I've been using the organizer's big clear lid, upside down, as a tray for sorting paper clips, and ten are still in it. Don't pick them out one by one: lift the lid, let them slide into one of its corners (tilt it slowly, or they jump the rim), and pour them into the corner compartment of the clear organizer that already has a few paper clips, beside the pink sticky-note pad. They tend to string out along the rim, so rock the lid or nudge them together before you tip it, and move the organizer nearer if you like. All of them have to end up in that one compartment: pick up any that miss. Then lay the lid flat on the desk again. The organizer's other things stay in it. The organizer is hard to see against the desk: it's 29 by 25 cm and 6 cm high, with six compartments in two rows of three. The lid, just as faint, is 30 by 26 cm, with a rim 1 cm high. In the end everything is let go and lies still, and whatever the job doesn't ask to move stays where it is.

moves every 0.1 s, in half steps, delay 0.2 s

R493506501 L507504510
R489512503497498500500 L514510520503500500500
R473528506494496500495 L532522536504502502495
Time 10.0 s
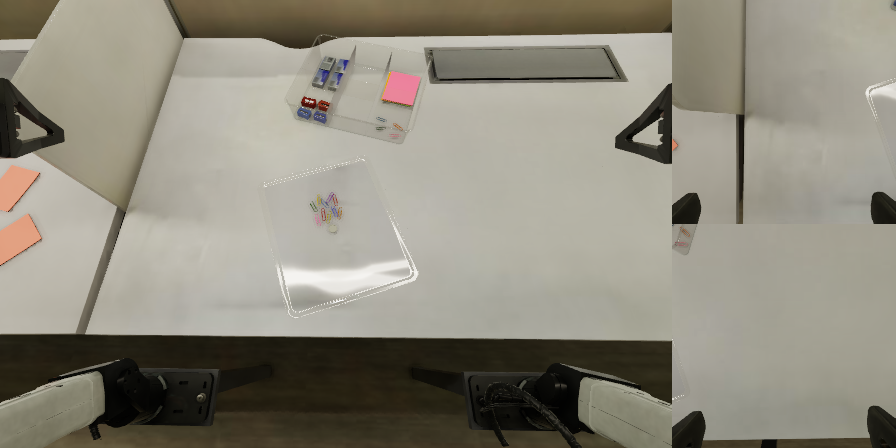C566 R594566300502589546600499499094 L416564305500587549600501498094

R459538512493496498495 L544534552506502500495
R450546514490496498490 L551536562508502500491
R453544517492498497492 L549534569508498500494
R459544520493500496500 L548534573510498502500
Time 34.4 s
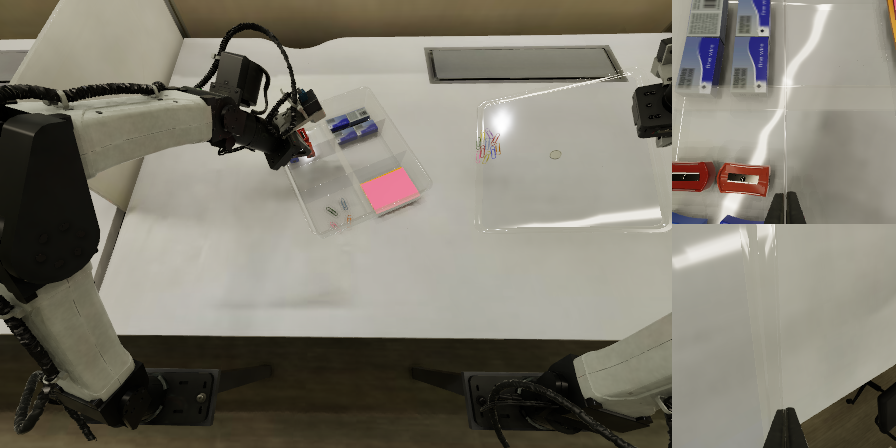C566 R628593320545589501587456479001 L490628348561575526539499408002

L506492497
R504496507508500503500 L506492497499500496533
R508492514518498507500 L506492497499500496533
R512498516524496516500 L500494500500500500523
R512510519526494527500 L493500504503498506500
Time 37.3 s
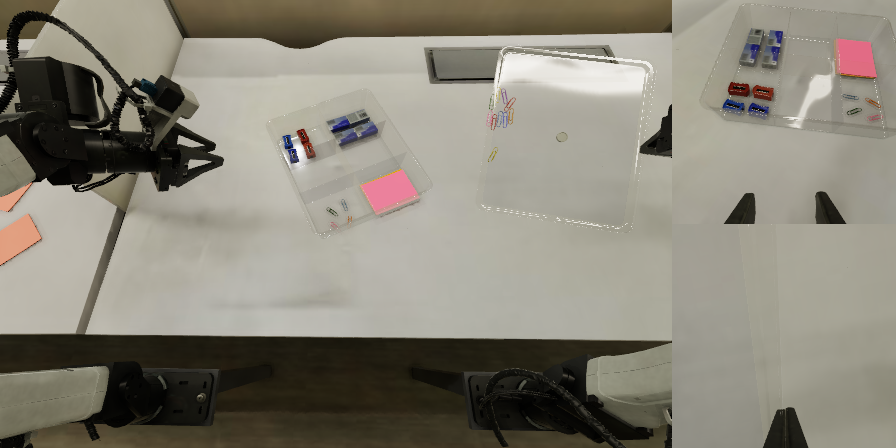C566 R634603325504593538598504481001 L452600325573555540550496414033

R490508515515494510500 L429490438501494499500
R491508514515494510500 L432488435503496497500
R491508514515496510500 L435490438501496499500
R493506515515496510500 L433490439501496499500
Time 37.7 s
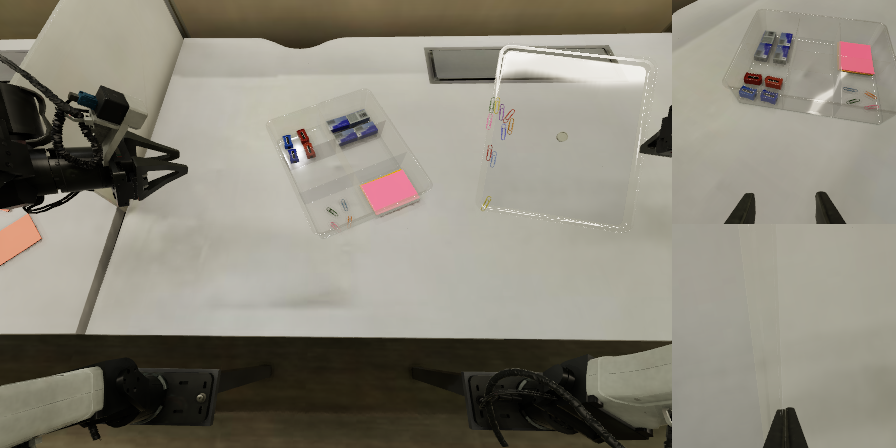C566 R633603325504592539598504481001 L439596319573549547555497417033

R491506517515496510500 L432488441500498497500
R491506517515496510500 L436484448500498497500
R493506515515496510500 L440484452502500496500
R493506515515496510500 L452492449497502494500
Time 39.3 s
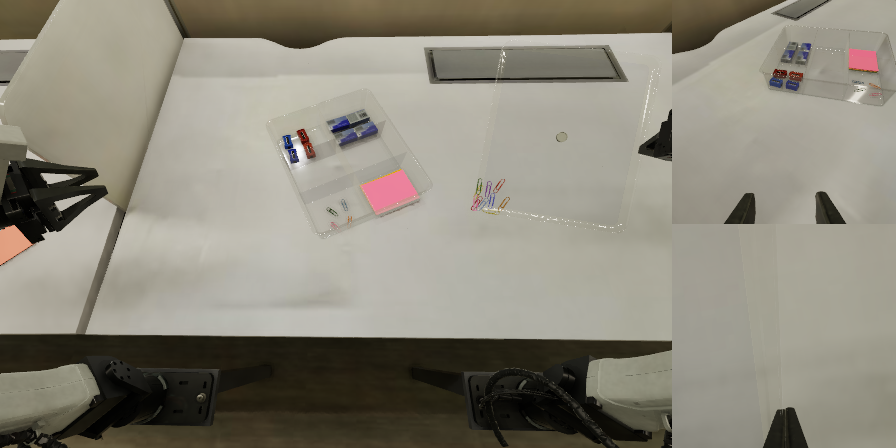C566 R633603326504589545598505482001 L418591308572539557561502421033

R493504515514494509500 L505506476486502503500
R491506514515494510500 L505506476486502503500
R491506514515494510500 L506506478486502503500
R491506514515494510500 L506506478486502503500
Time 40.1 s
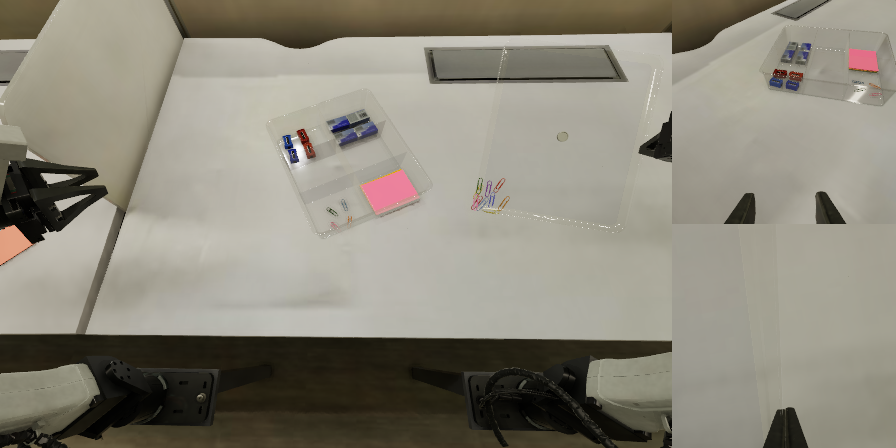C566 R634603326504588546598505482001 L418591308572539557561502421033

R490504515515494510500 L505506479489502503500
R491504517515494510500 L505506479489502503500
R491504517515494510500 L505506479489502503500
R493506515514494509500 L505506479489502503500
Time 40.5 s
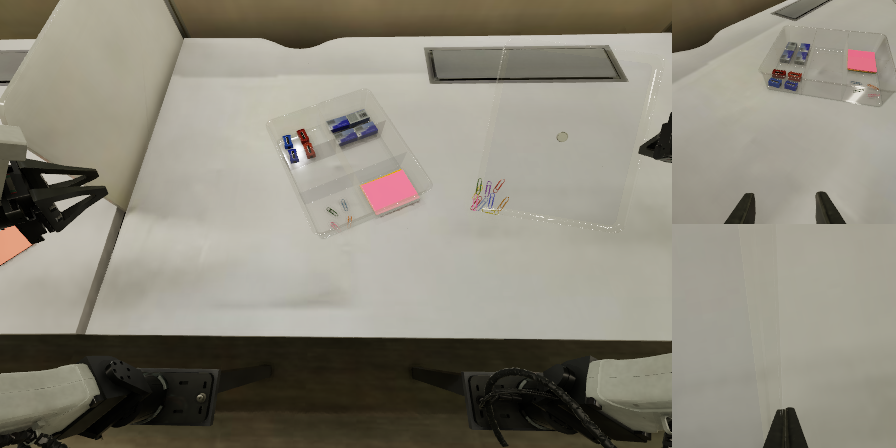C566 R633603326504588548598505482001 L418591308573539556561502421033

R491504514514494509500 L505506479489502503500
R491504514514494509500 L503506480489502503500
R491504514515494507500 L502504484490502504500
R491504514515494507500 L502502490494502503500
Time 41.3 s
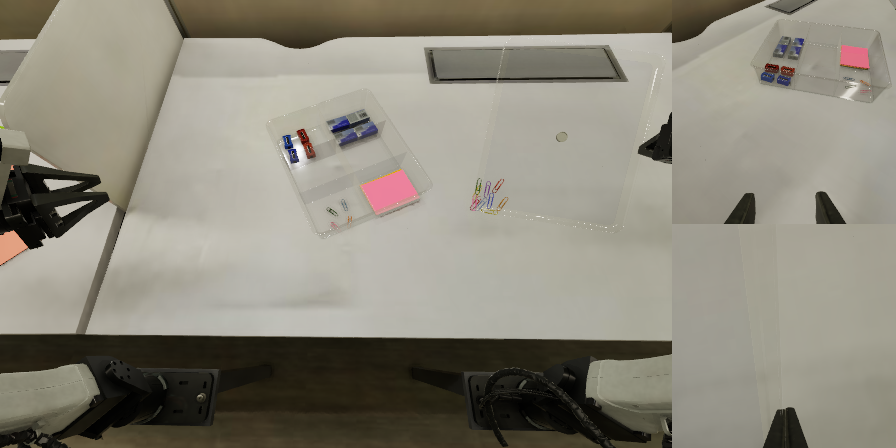C566 R633603326504587549598505482001 L419592306573541554560498420033

R493504515515494507500
R490502515515494507500
R491502517515494507500
R491502517514494509500
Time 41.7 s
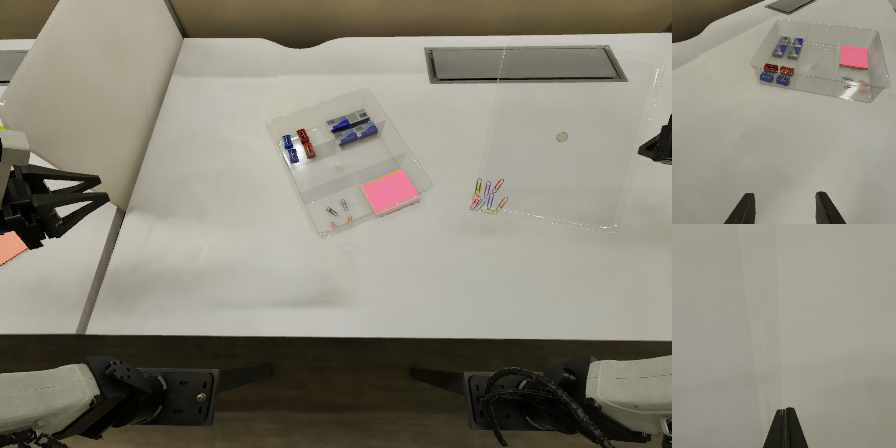C566 R634603326504587550598506482001 L419592306573541554560498420033

R491504517514494509500
R491504517514494509500
R491504517514494509500
R491506514515494510500
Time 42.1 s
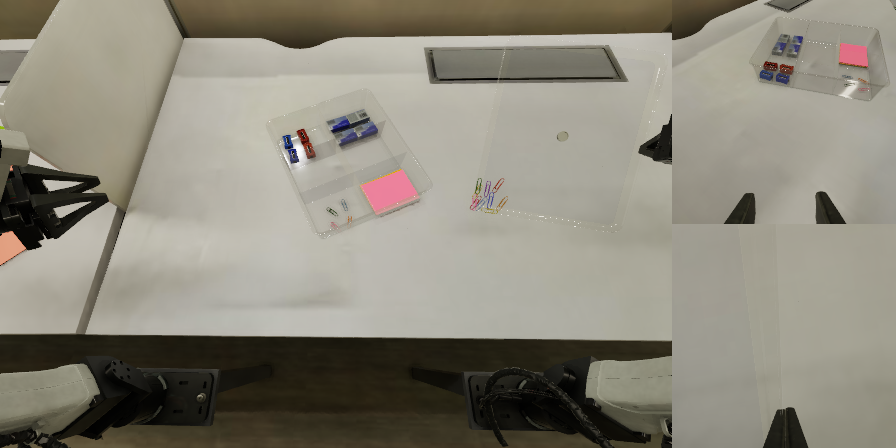C566 R634603326505586551598505482001 L418592305573542553560498420033

R491506514515494510500
R491504514514494509500
R491502517514494509500
R490510513511494509500
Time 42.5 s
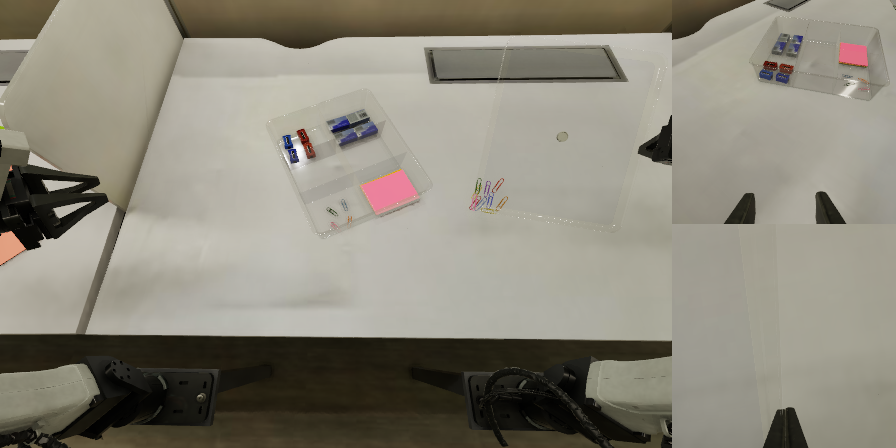C566 R634604326504586551598506482001 L418592305573543553560498420033

R490516510507496510500
R487520507504496510500
R489526505503496511500
R486530503500496511500
R486536500497498511500
R487538498495498513500
R489538497495498513500
R489538497495498513500
R489538500497498511500
R490536498497498511500
R490536498497498511500
R492536500497498511500
R490536498497498511500
R490536498497498511500
R490536498497498511500
R490536498497498511500
R490536498497498511500
R490534501497498511500
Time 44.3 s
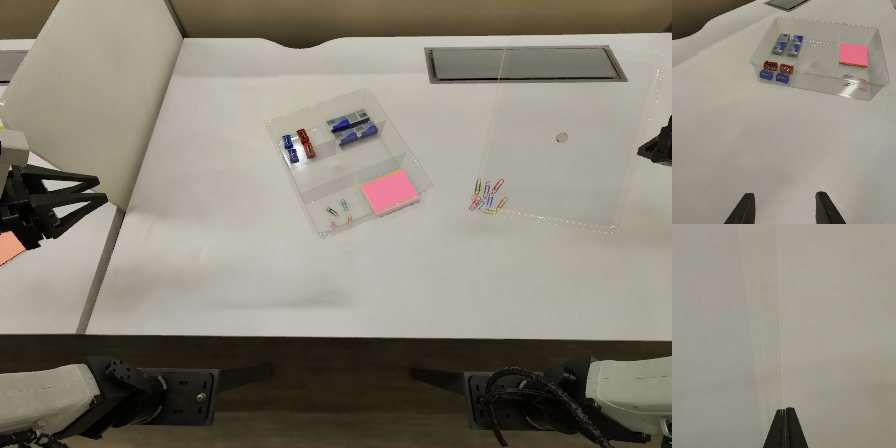C566 R633604325504586551598506482001 L418592305573543553560498420033

R491526505500498508500
R494518508501498507500
R494510508504498507500
R494506511504498507500
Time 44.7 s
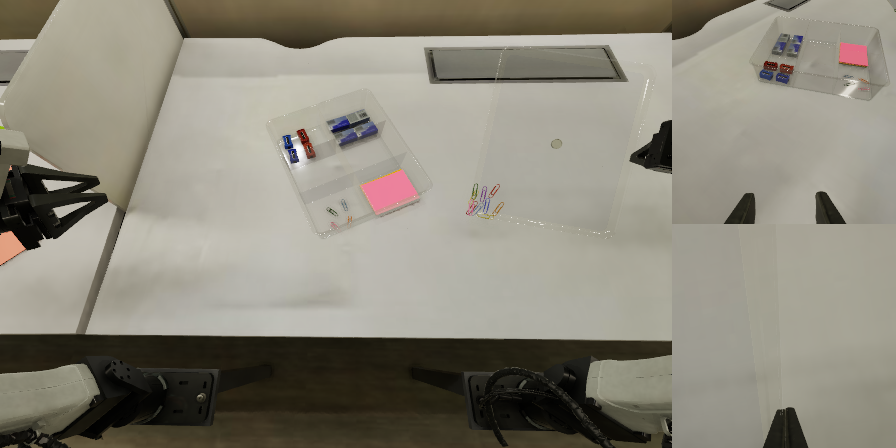C566 R632608324502588548598508482001 L418592305573543553560498420033

R494506511506498506500
R496506510504498504500
R496508510504498504500
R497506511504498504500
R497506511504498504500
R497504511504498504500
R497504511504498504500
R497506511504498504500
R497504511504498504500
R492486521508494503500
R488468534511492500500
R479460542510488496500
R471452547506482492500
R458448557503476486500
R455450560498474480500
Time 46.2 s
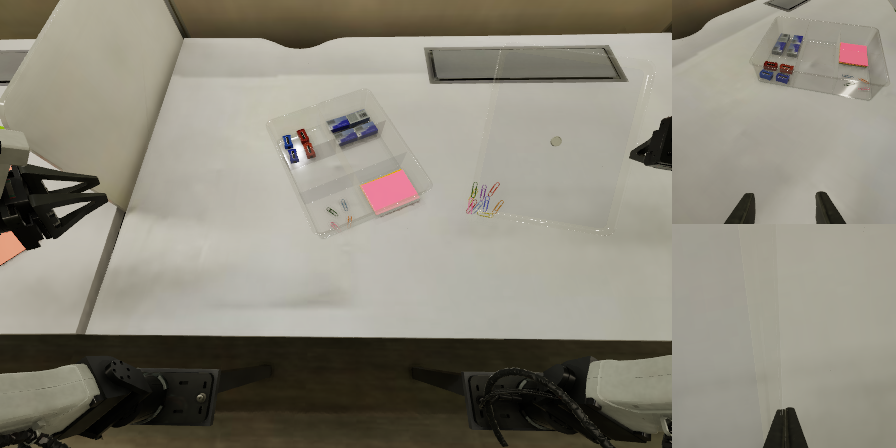C566 R631605326502587550598507484001 L418592305573543553560498420033

R449446560496472473500
R445440561495472469500
R439436558497472465500
R436434558497472462500
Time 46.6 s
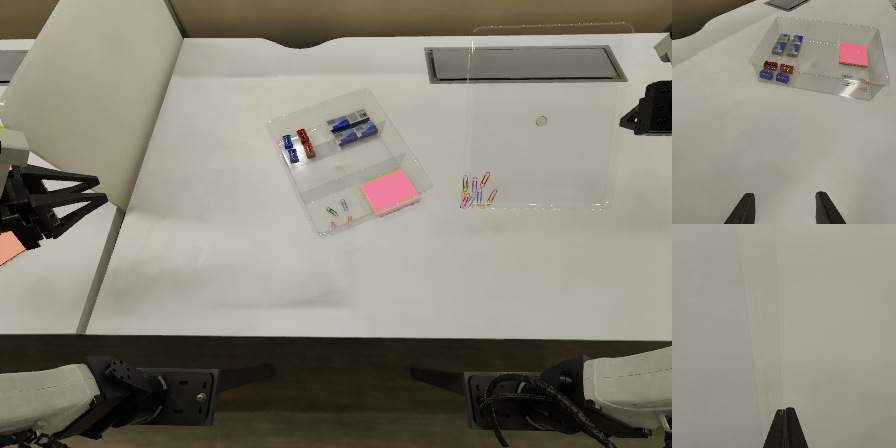C566 R623596336503585552600498499001 L418592305573543553560498420033

R440446547495476463500
R443454541494478464500
R457468530494484470500
R457470527496484473500
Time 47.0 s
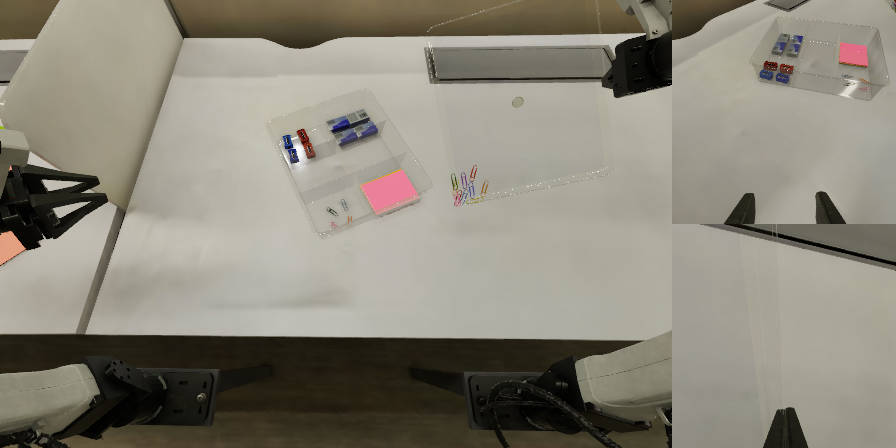C566 R608584347508584554596479517001 L418592305573543553560498420033

R451468527498482474500
R451468527499482476500
R443464527502480479500
R439466523505480482500
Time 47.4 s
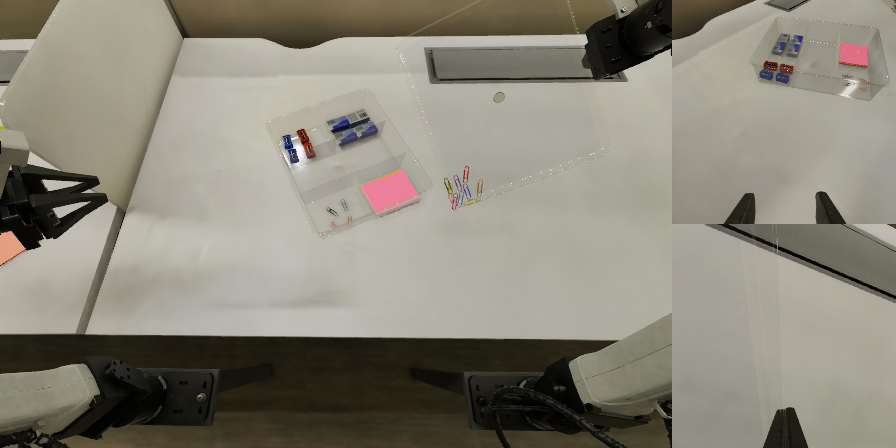C566 R600580351511583554592471526001 L418592305573543553560498420033

R442470520506482483500
R436468520509480486500
R432466521509478489500
R432462521510478490500
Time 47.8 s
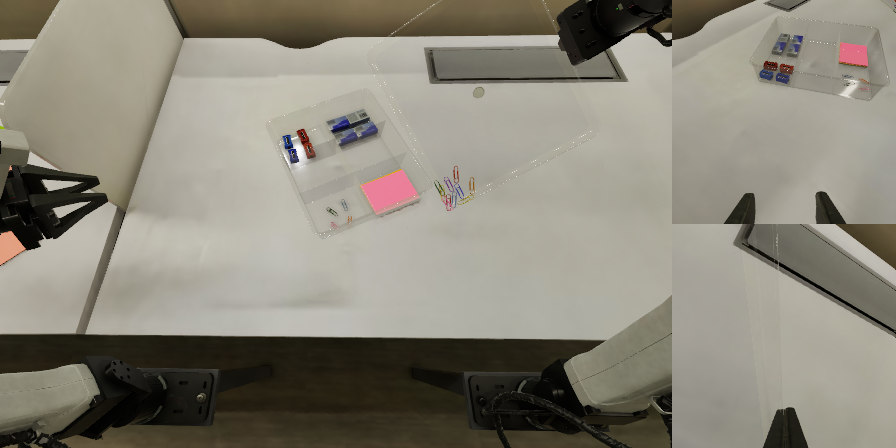C566 R587574353509581557585464538001 L418592305573543553560498420033

R427460520513478493500
R423464515513476493500
R423464512513476496500
R418456512516474496500
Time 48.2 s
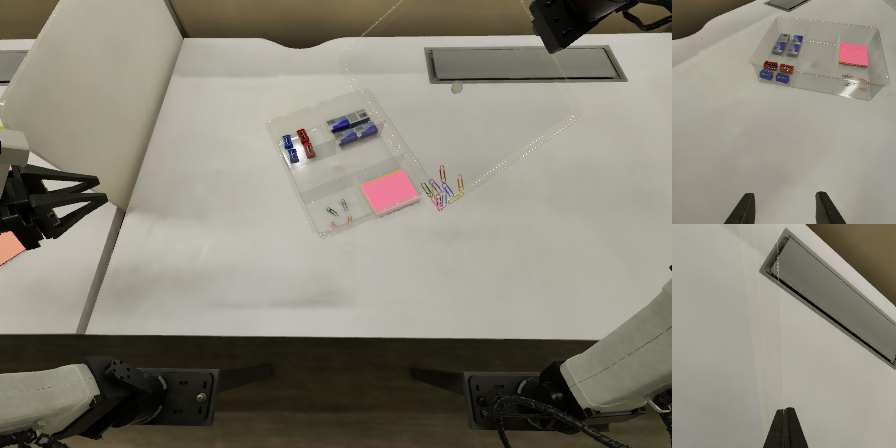C566 R577570355504579561580461545001 L418592305573543553560498420033

R416452511517474498500
R418456510516474499500
R415456509517474500500
R414452508520474503500
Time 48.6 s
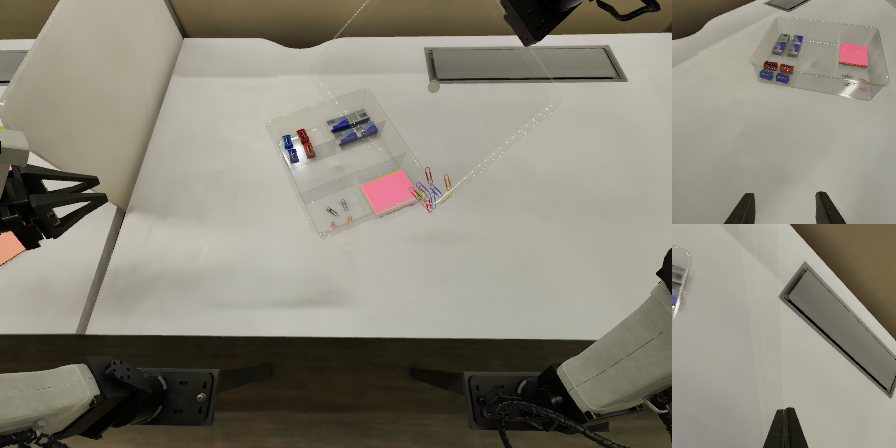C566 R564565355498576565573457553001 L418592305573543553560498420033

R411452508520474506500
R397424508531470509500
R382392507544468514500
R387388498545468515500
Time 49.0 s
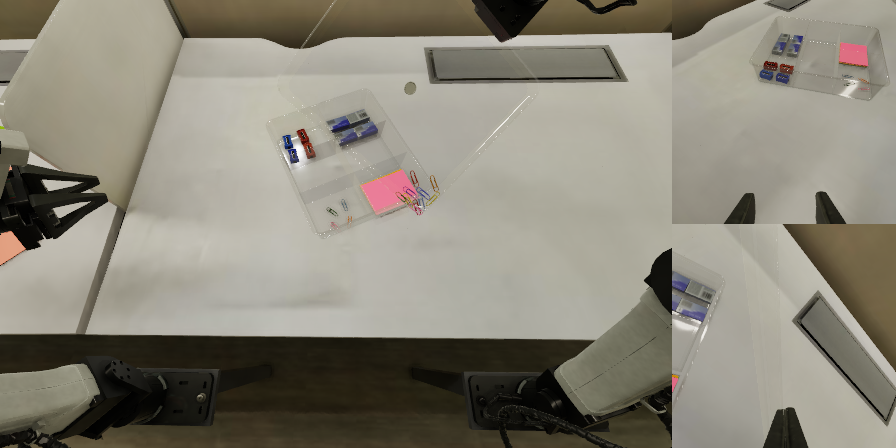C566 R552562353490573567565454560001 L418592305573543553560498420033

R397390485542470515500
R423394480539476515500
R428394472538478516500
R423400466536476515500
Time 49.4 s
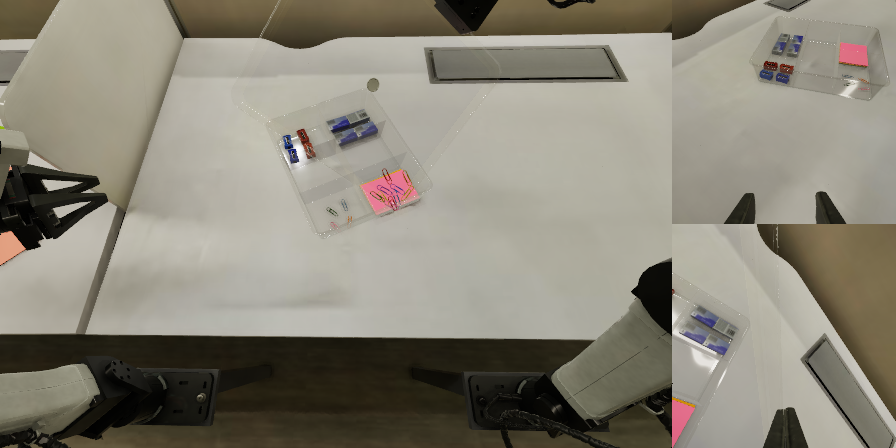C566 R534555351476565572556449565001 L418592305573543553560498420033

R430414473532478513500
R426416474532476516500
R424414473534476518500
R441416479532482516500
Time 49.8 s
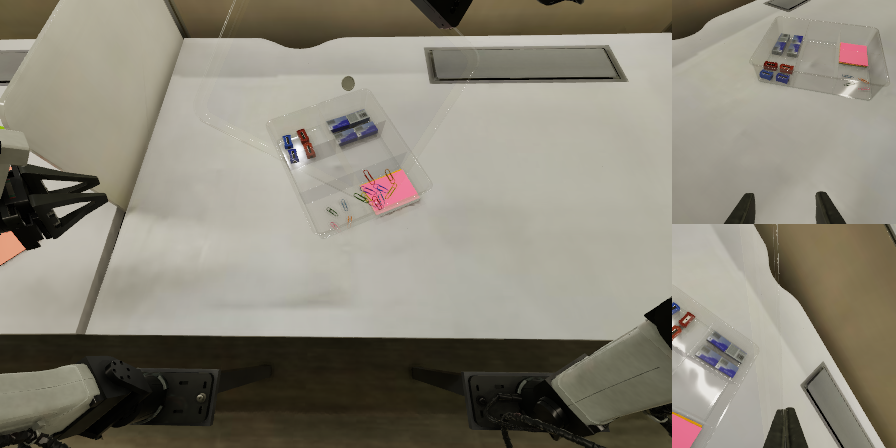C566 R524549346467559574550445567001 L418592305573543553560498420033

R438414482532482516500
R439414489534482518500
R438430507531484518500
R434448521528486518500
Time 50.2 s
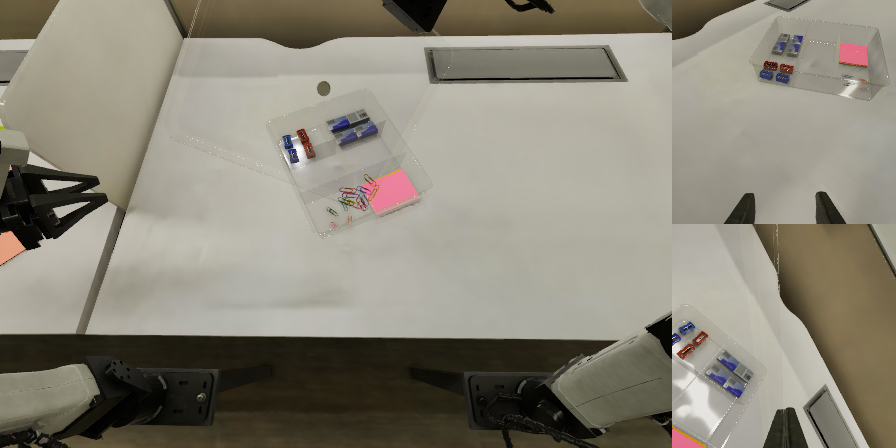C566 R516547344461555574546442567001 L418592305573543553560498420033

R443460541527490516500
R444472557527494516500
R449474563525496515500
R453460558528496518500
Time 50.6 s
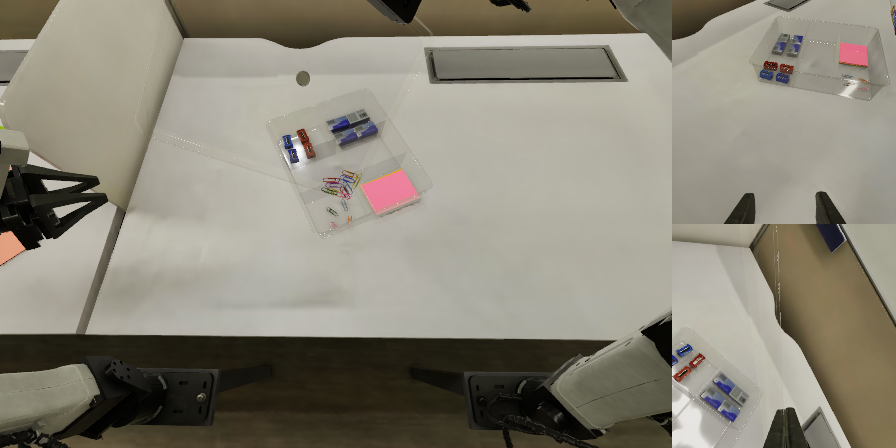C566 R510544345455548575545439565001 L418592305573543553560498420033

R459442547529496519500
R467430540531496520500
R472430532526498519500
R475438526524498516500
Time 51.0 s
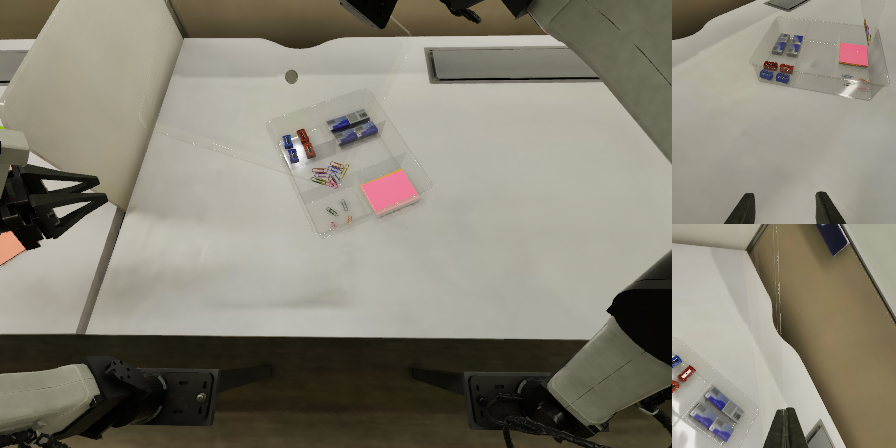C566 R506548352454545577545438564001 L418592305573543553560498420033

R483460519517498512500
R488476517510500507500
R491486514507500504500
R494492514506500503500
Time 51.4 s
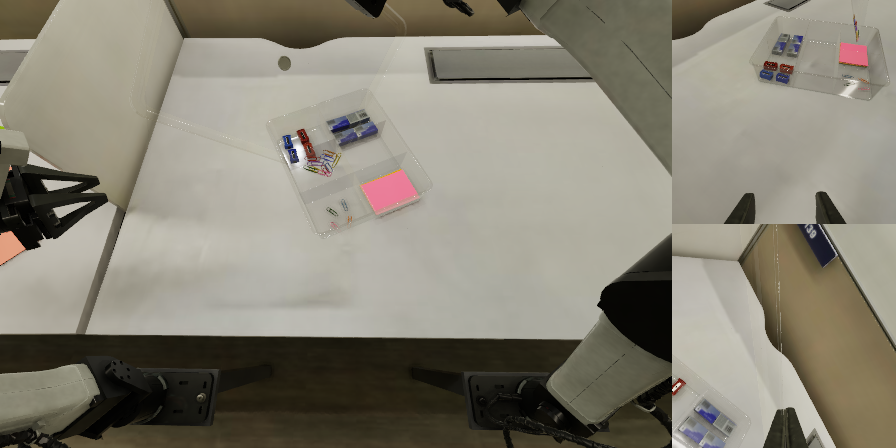C566 R505546354453541578546436562001 L418592305573543553560498420033

R497494511504500502500
R498498510504502502500
R498504510501502501500
R501508510500502500500
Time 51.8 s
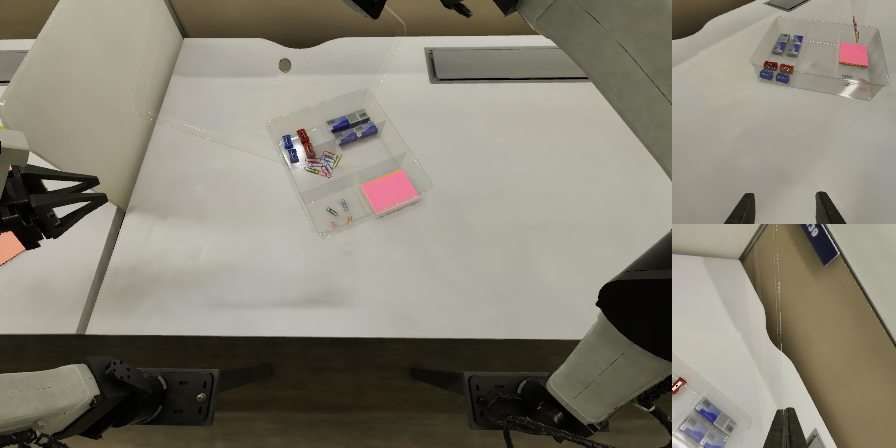C566 R504547354453542578546436562001 L418592305573543553560498420033

R501510510
R500508508
R498504510
R498492510
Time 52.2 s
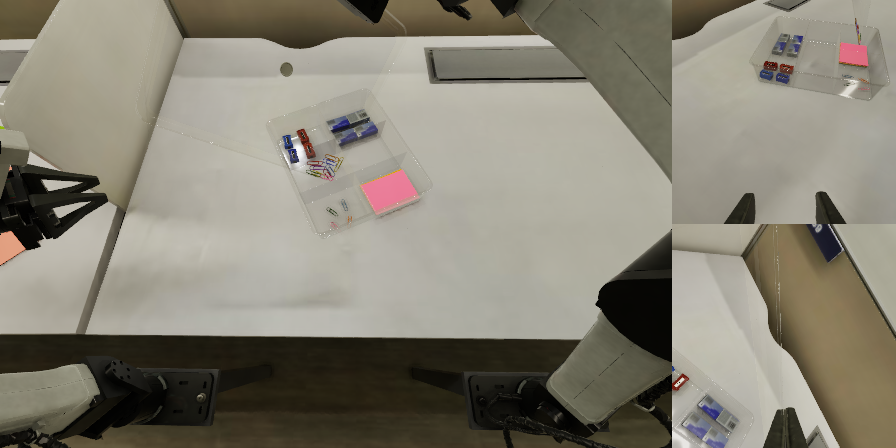C566 R505549354454544577545437563001 L418592305573543553560498420033

R497484508506502503500
R497484508506502503500
R497484508506502503500
R498480513507502504500
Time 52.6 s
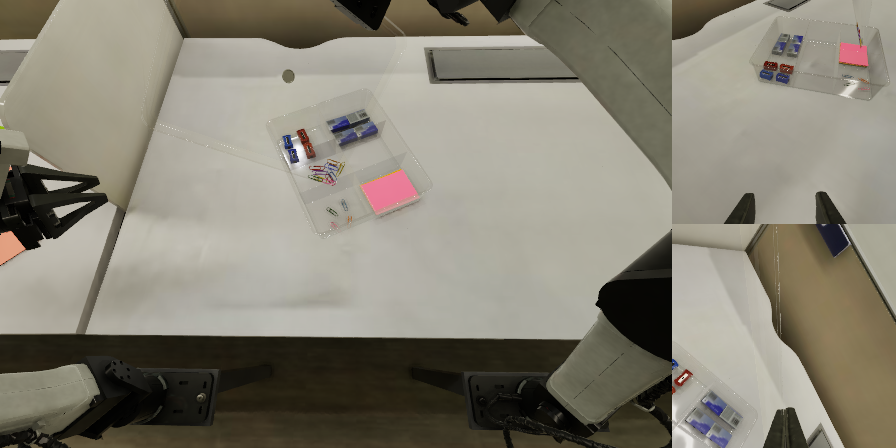C566 R505550354454546576545438564001 L418592305573543553560498420033

R498480513507502504500
R498478513507502504500
R495478513510502504500
R495476513510502504500
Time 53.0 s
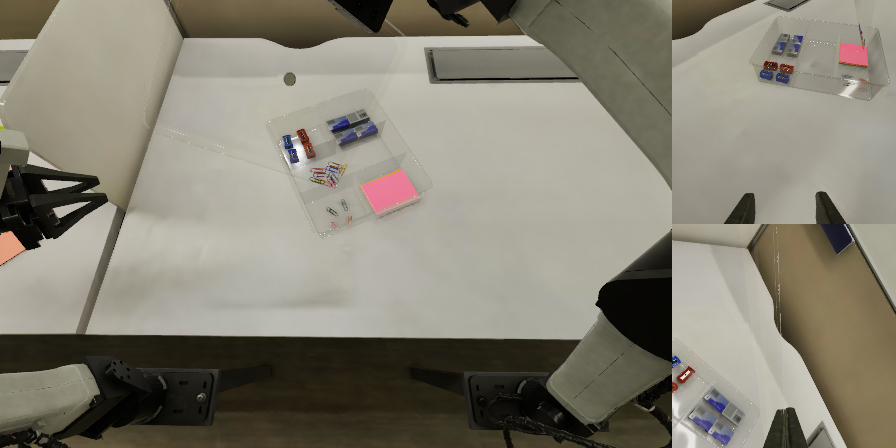C566 R505551353455547576544438565001 L418592305573543553560498420033

R495476513510502504500
R497476514510502504500
R501440504519502515500
R506402494531502523500
R516402479538502525500
R525394462543502528500
R537386446552502534500
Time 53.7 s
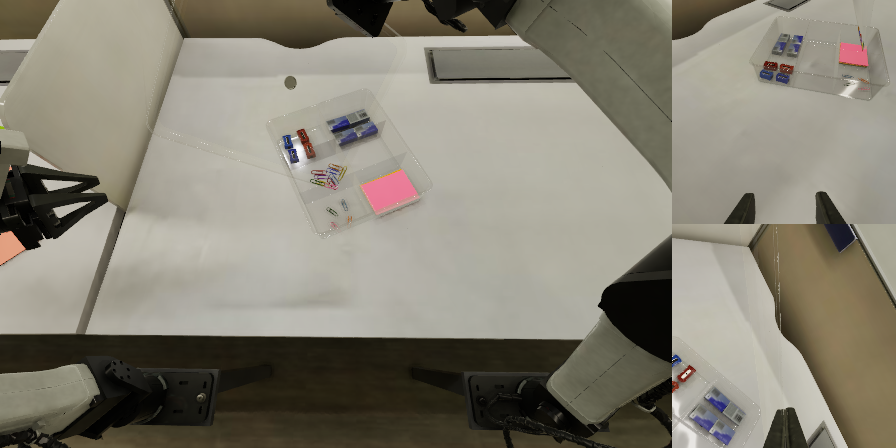C566 R505553353455547576544438565001 L418592305573543553560498420033

R541382439557504537500
R542390437561504538500
R544394439563504537500
R539400443563504537500
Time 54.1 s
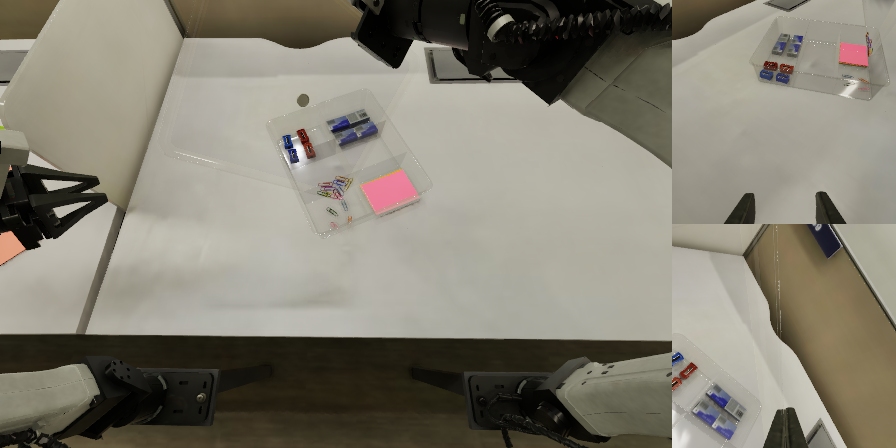C566 R512553342452535580549434558001 L418592305573543553560498420033

R537402443561504535500
R535406444560504537500
R535408441559504535500
R535412441556504535500
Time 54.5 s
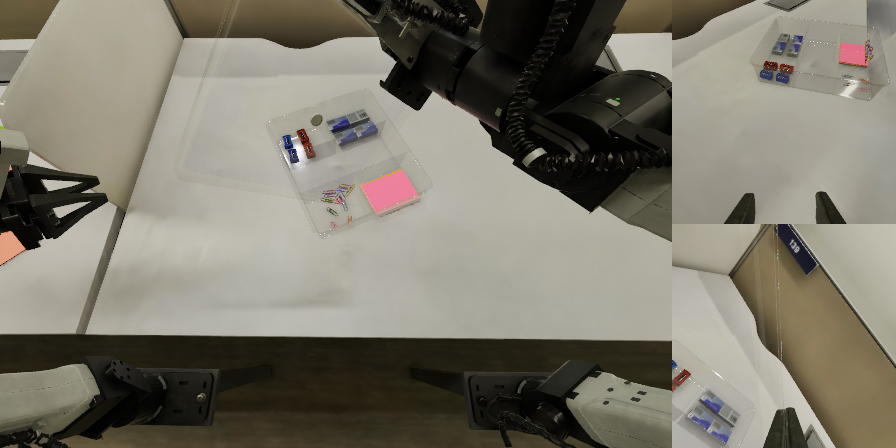C566 R518554332449518584554431547001 L418592305573543553560498420033

R537416440554504534500
R537418443553506532500
R538422444552506534500
R538420447550506532500
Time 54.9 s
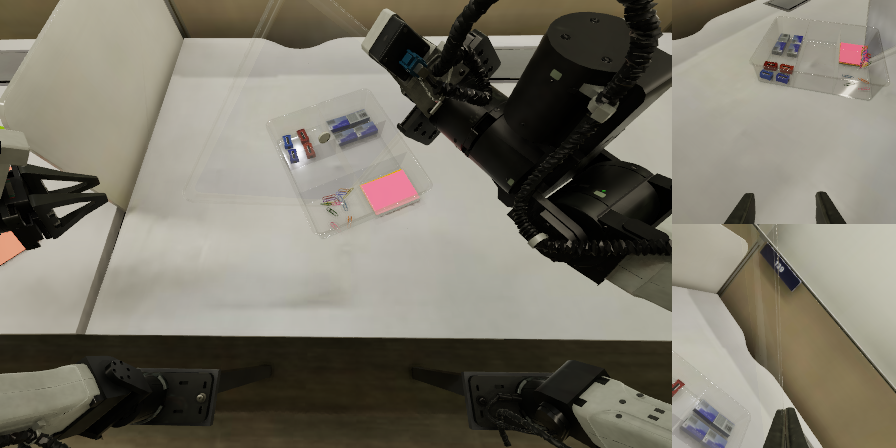C566 R521556325448504585559429539001 L418592305573543553560498420033

R538420450547506532500
R536416451545506529500
R536416451542506529500
R536422451540506528500
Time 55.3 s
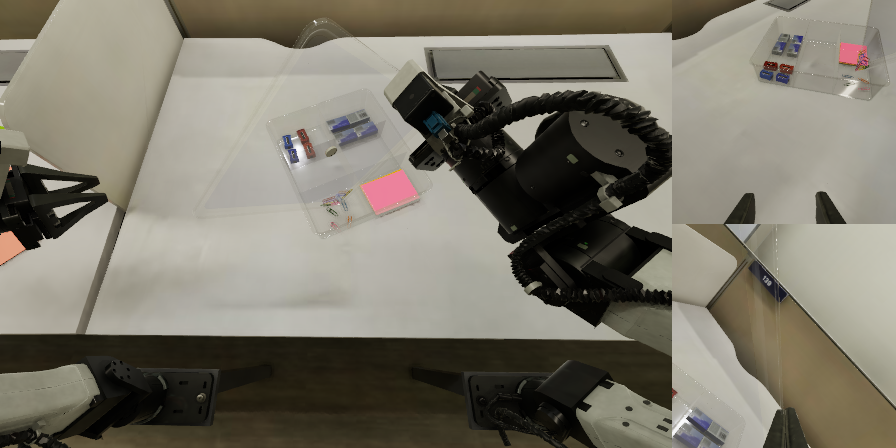C566 R525558319448491585563429531001 L418592305573543553560498420033

R538428453540506528500
R536434454538506528500
R536436454538506528500
R536436451538506528500
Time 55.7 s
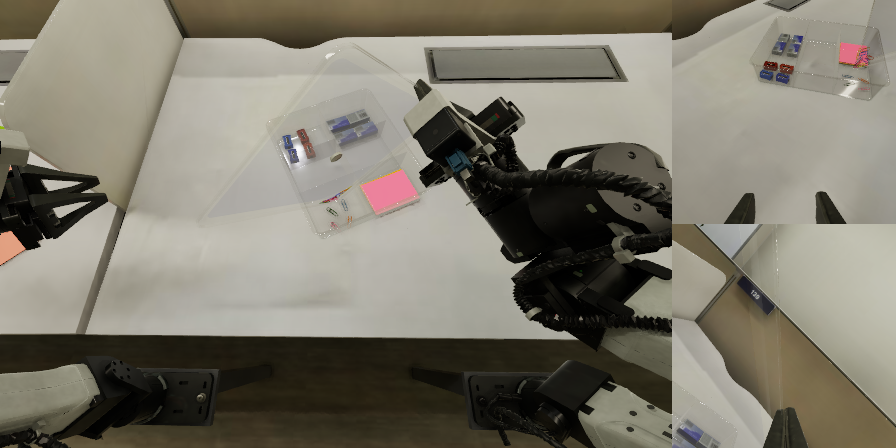C566 R528558314448481583567430525001 L418592305573543553560498420033

R539436451538506528500
R541440450538506528500
R541440450538506528500
R542438449536506526500
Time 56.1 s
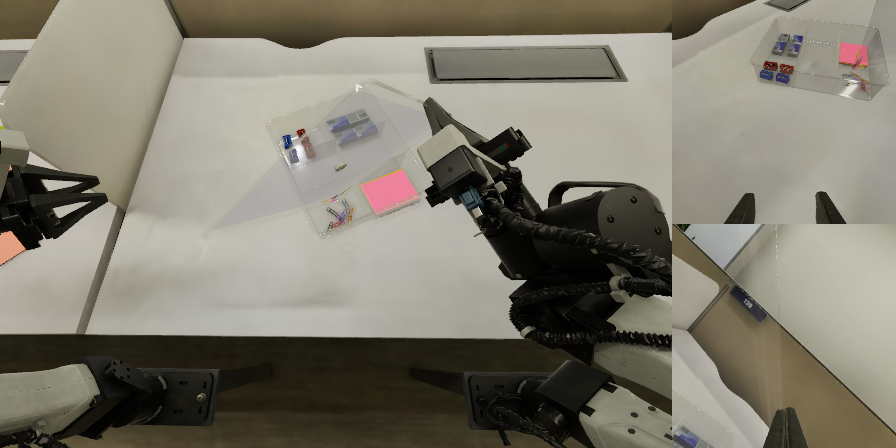C566 R530560309449471581570431519001 L418592305573543553560498420033

R542436449536506526500
R544434447536506526500
R541434447535506528500
R541436447535506528500
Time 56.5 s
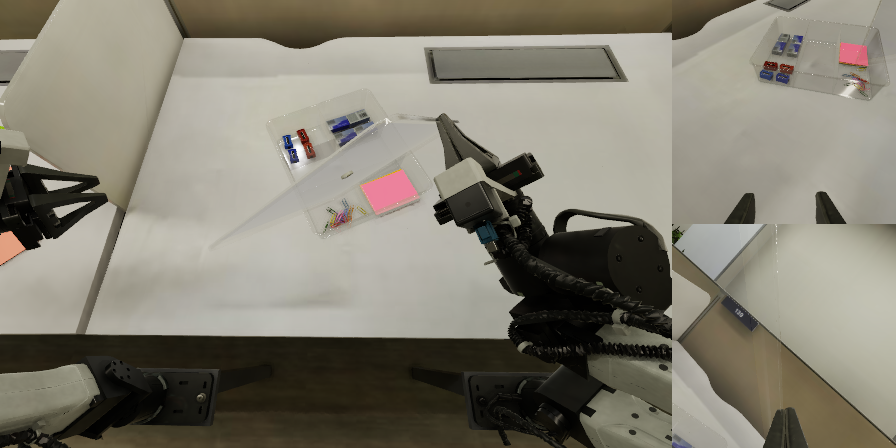C566 R533560304451464579572433514001 L418592305573543553560498420033

R542436449535506528500
R543438453532508525500
R541444456529508525500
R535448464524506522500
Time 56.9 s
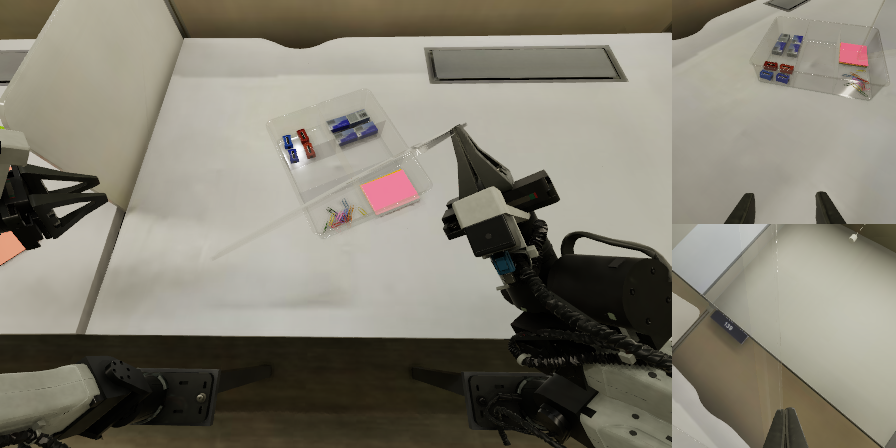C566 R535558299453455576576435509001 L418592305573543553560498420033

R533452468522506520500
R526464481514506514500
R519476488510506510500
R514484495505506509500
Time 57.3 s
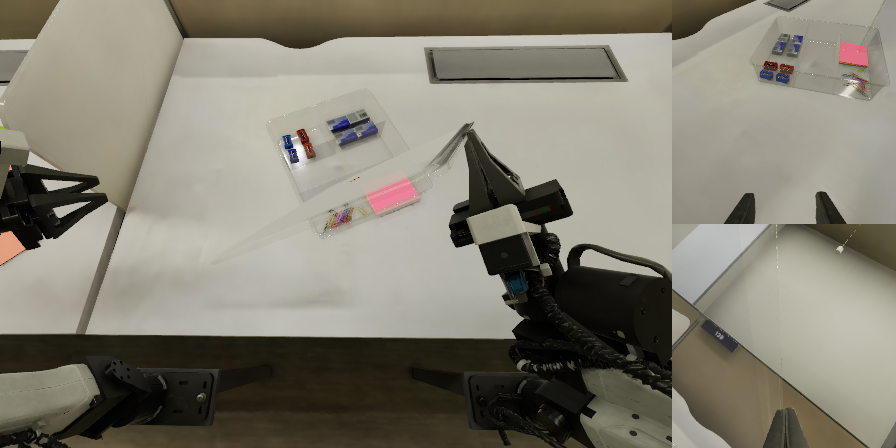C566 R537557297454450573578437505001 L418592305573543553560498420033

R513490496504504507500
R510494499503504506500
R508498503500504503500
R507502504
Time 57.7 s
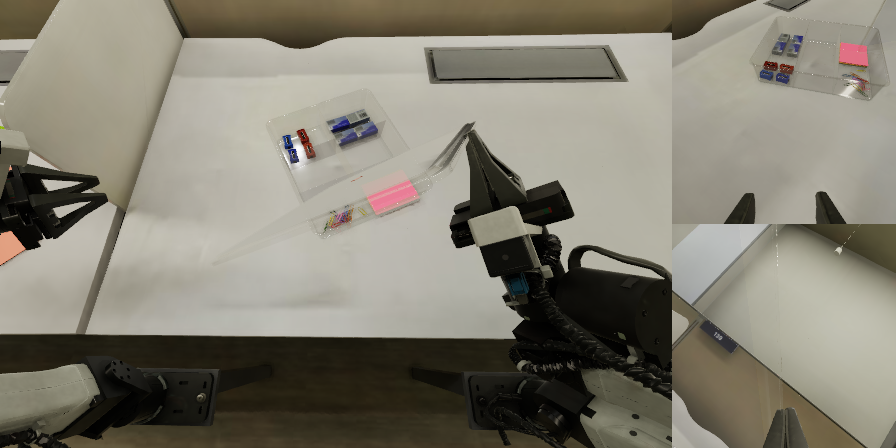C566 R537557296454449573578437505001 L418592305573543553560498420033

R504504507499504501500
R504502504
R507496502
R508492500
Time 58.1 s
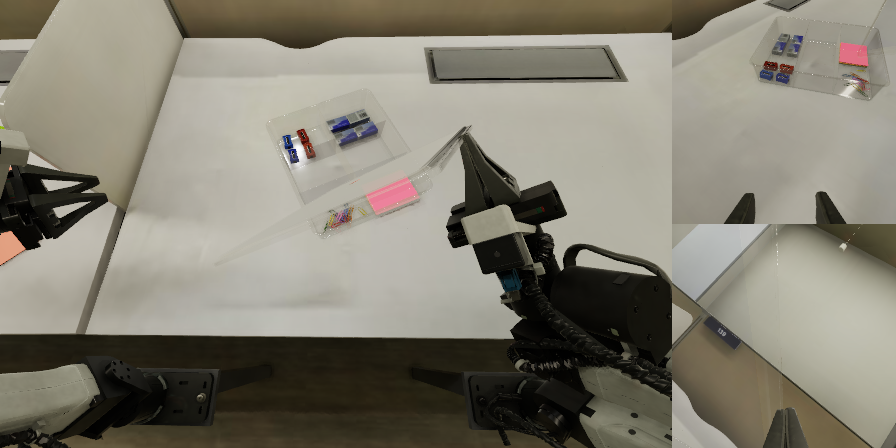C566 R536559297454452574577436506001 L418592305573543553560498420033

R510492499
R510492499501504504500
R510490499503504503500
R510490499504504504500
R511486497506504506500
R510484496506504506500
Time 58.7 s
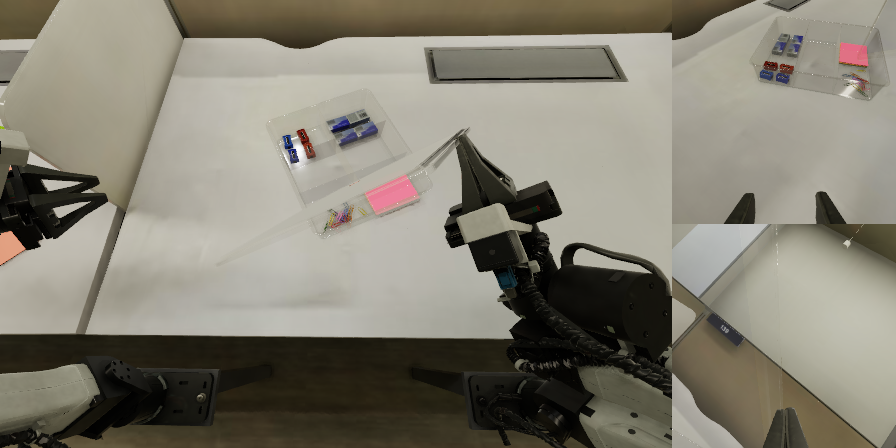C566 R536560298453453575576435507001 L418592305573543553560498420033

R511484495506504506500
R511484495506504506500
R513484496506504506500
R513484496506504506500
R513484496506504506500
R510484496506504506500
R510458496505502509500
R511434497507502513500
R504412507500504508500
R497398517493504507500
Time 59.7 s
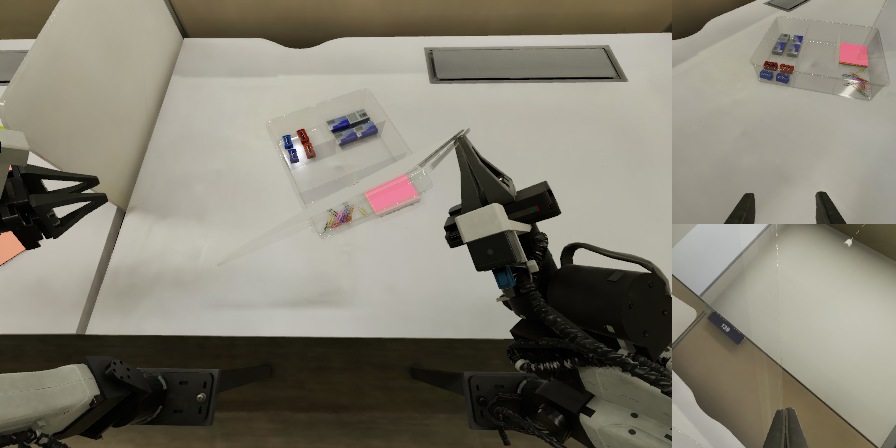C566 R536560298453454575576435507001 L418592305573543553560498420033

R491398534480504500500
R483414543468502492500
R480438552455502485500
R483458555448502480500
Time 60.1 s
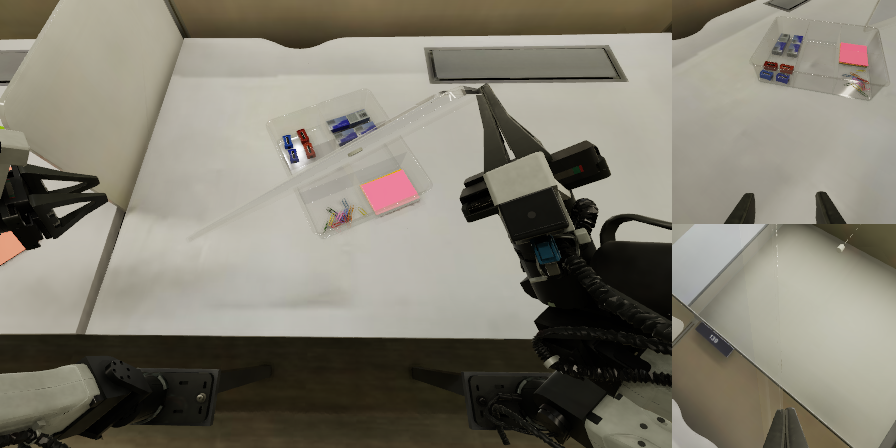C566 R535543300454453575576436507001 L418592305573543553560498420033

R489486546450502479500
R492506541454502481500
R491524539457502483500
R489526538459500484500
